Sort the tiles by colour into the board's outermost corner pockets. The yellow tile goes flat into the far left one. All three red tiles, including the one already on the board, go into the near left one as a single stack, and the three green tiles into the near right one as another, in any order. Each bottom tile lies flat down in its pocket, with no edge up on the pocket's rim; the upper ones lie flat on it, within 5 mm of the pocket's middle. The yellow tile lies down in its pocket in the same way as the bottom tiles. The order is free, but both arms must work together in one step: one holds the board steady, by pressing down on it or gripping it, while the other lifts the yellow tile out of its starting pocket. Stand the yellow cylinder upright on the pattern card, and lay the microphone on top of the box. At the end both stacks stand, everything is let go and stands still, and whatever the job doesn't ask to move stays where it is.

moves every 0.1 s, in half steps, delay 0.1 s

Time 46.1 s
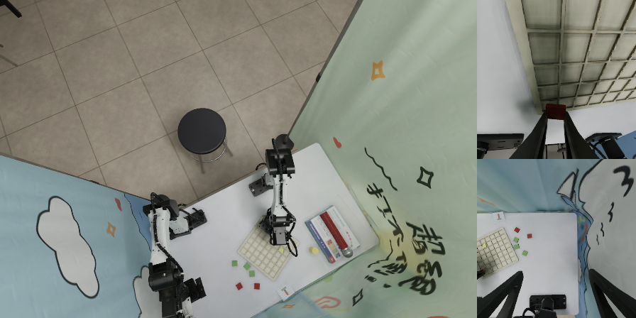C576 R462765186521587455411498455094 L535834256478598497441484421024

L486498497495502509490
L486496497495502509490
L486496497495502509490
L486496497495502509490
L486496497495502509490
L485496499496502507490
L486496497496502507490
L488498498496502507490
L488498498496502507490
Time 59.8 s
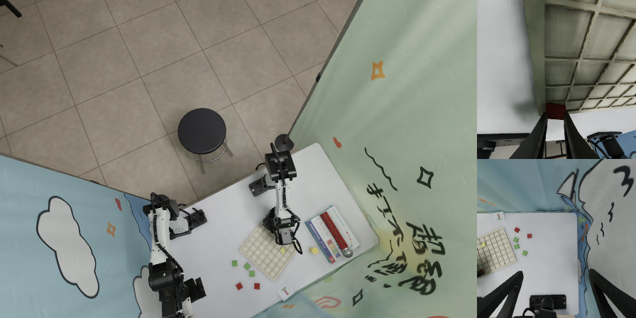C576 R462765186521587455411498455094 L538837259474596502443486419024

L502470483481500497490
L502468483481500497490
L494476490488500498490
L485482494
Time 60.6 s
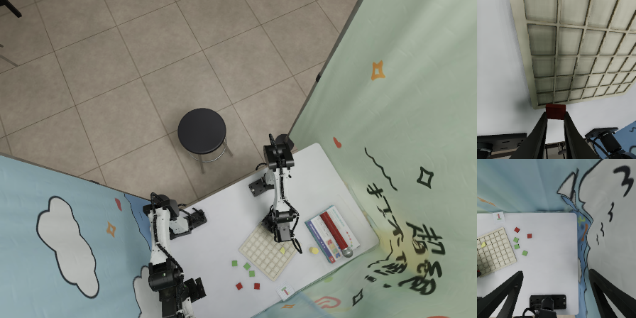C576 R462765186521587455411498455094 L537831257476597491441478423024

L493508501505498503490
L496514503509496505490
L498518504512496504490
L496516503512496504490
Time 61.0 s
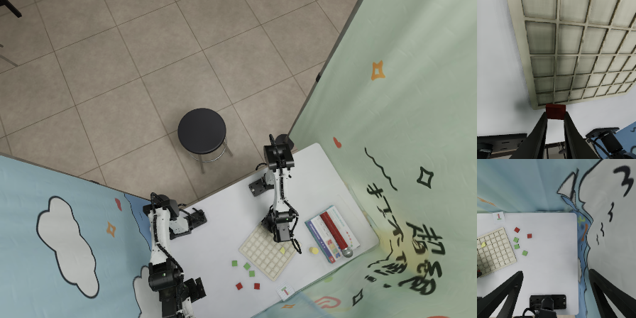C576 R462765186521587455411498455094 L537832257476597492440479423024

L496510503507496504490
L496504500503496504490
L496504500
L496504500
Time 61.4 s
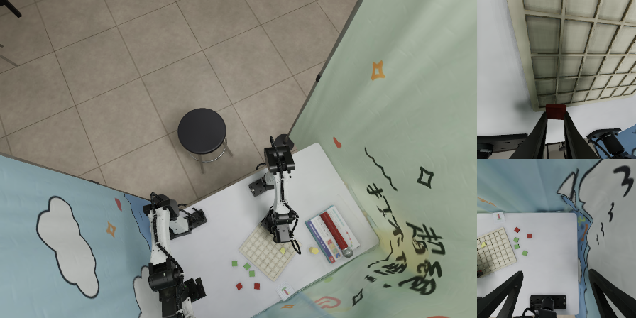C576 R462765186521587455411498455094 L537833257475597494440480422024

L496504500
L496502500
L496502500
L496502500
L496502500
L496502500
L497502501
hold
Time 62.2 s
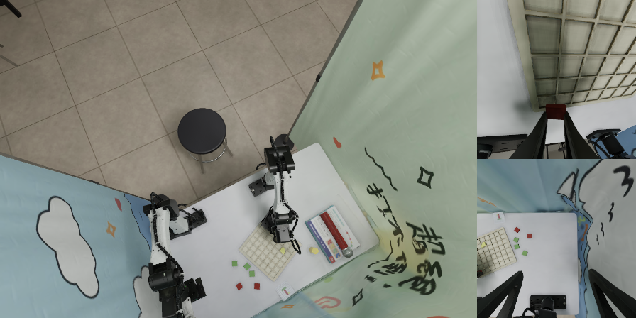C576 R462765186521587455411498455094 L537834257476597494441480422024

hold
hold
hold
hold
hold
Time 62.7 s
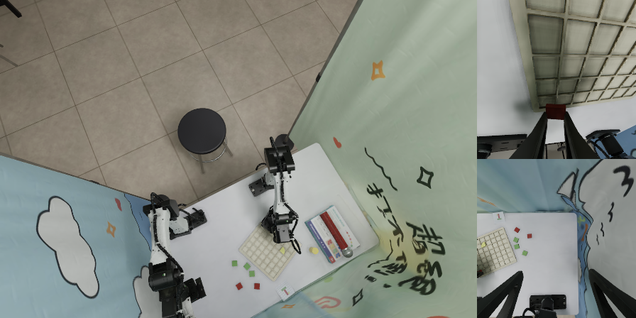C576 R462765186521587455411498455094 L537834257475597495442481421024

hold
hold
hold
L499504502504500502490
L500510504506500501490
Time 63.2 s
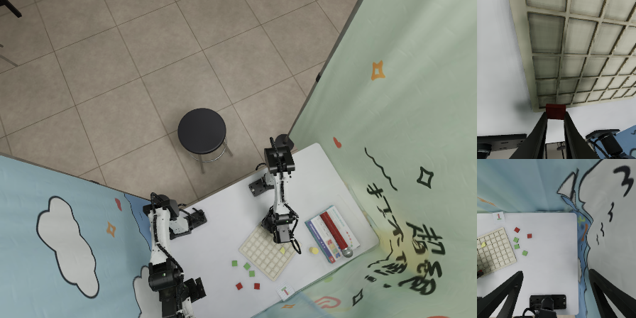C576 R462765186521587455411498455094 L537834257475597495442481421024

L501512507509500500490
L500510504507500499490
L500508504
L500508504504500500490
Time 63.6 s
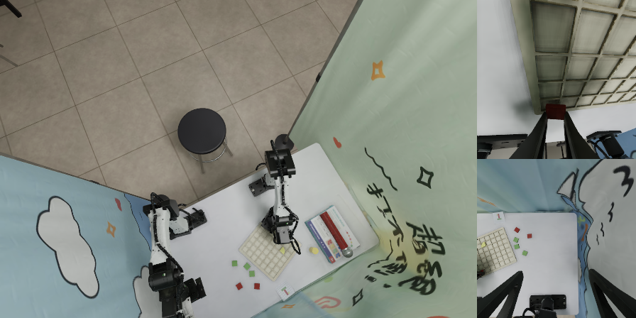C576 R462765186521587455411498455094 L537836259474597499442484420024

L500508504505502498490
L499510506507502499490
L499510506507502499490
L500500500500500500490
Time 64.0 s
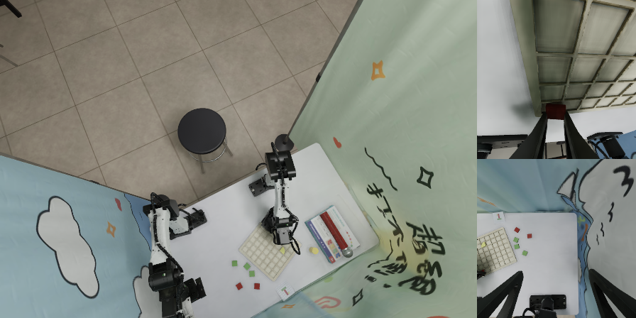C576 R462765186521587455411498455094 L537837259474597501443486419024

hold
hold
hold
hold
L501498498
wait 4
L503498499498500499490
L507498499
L510498498496502500490
L513498500
L512498499496504500490
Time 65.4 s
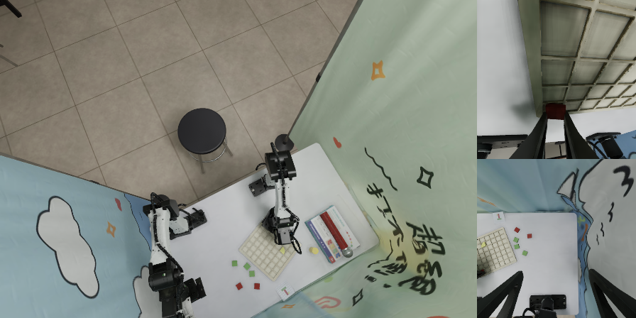C576 R462765186521587455411498455094 L538837259474596501444485418024

L512498502496506498490
L508498502496506498490
L506498501496508498490
L504498502496506498490
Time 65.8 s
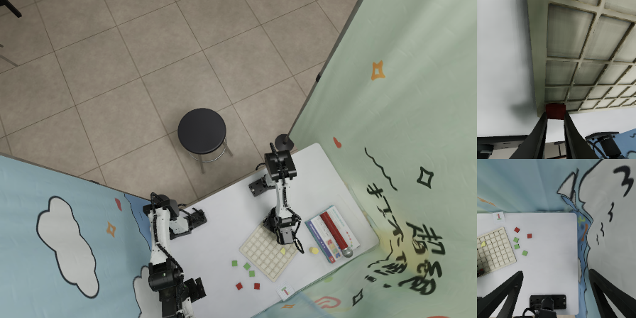C576 R462765186521587455411498455094 L539837259473596500445484418024

L504498502496506498490
L504498502497506496490
L504500502497506496490
L504498502496506498490
L504498502496506498490
L504498502497506496490
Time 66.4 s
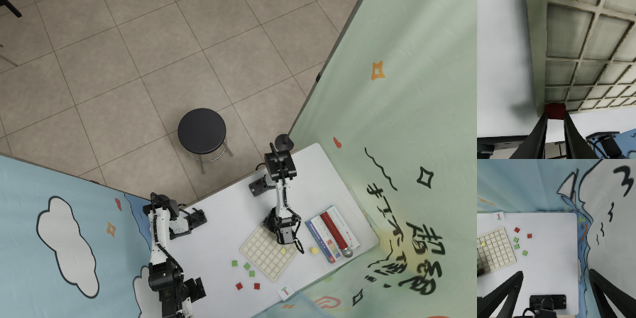C576 R462765186521587455411498455094 L539837259473596500444484419024

hold
hold
hold
hold
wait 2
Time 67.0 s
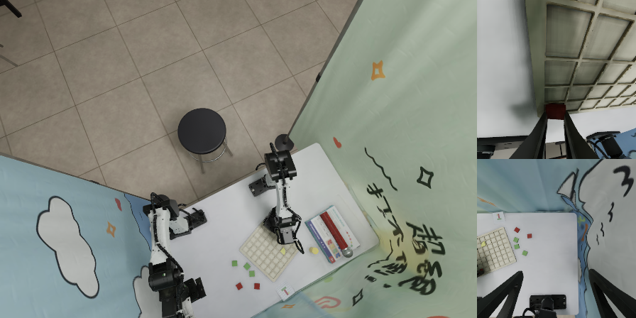C576 R462765186521587455411498455094 L539837259473596500443484419024

hold
hold
hold
L501502503
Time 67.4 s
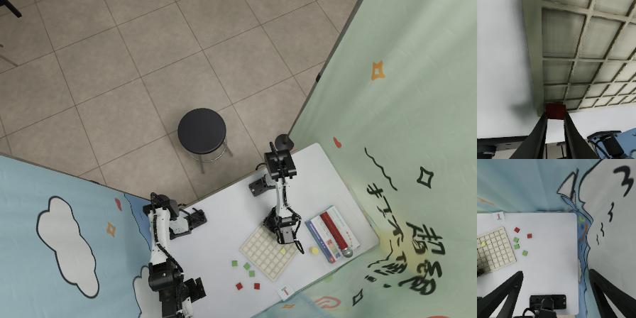C576 R462765186521587455411498455094 L539836258474596499442483420024

L500502504
L500502504
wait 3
L502502501
L505502503499502502490
L508502502
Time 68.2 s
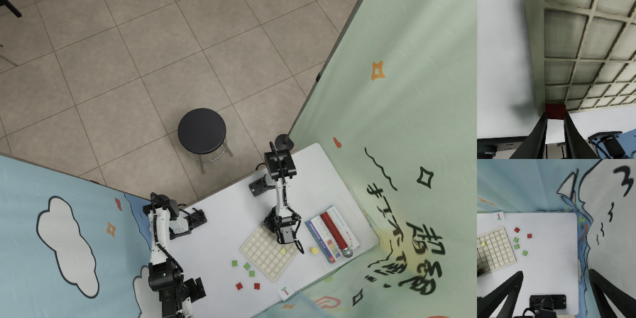C576 R462765186521587455411498455094 L539836259474597499442483420024

L510502503
L506502501
L504502502
hold
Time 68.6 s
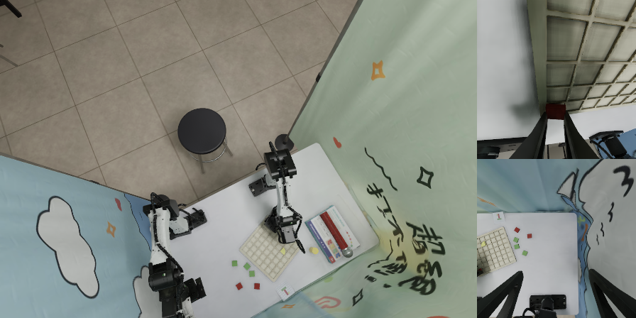C576 R462765186521587455411498455094 L540836259474597498441482421024

hold
L500500500500500500514
L500500500500500500514
L500500500500500500511
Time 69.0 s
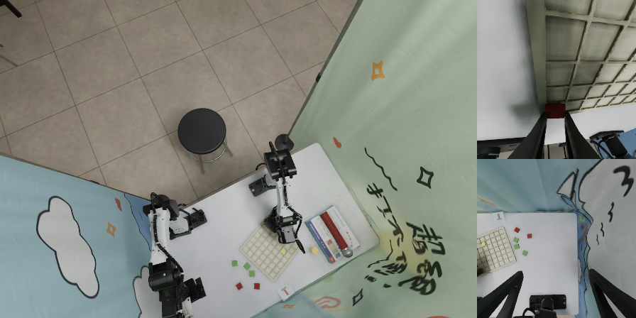C576 R462765186521587455411498455094 L540836258474596498440482422031

hold
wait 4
L500490496495500497500
L502478488486500497500
L504468484480500496500
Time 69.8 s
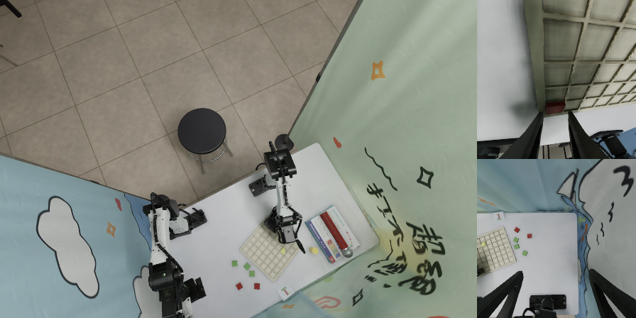C576 R462765186521587455411498455094 L541836258474597497440481422036

L502464483477500497500
L499476488485500499500
L498488495493500501500
L497494496
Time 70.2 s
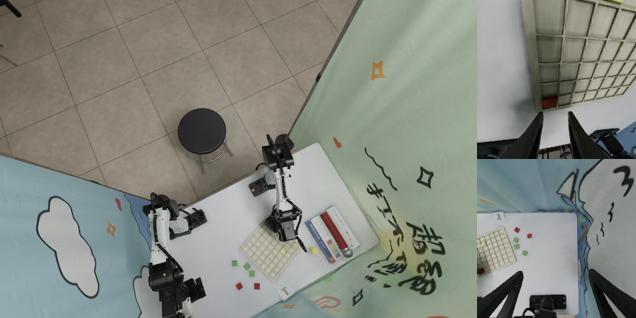C576 R462765186521587455411498455094 L541832256477596487440475424036

L496496498
L496496498
L496496498
L496496498
L496496498
L496496498
L496496498
L496496498
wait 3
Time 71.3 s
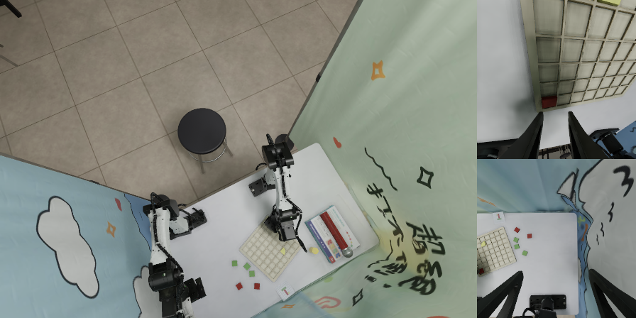C576 R462765186521587455411498455094 L541831256477596487440475424036

hold
L500498500501516498510
L503496499501532494510
L504494497503544490506
L507492495502552488500
L509490491500556487500
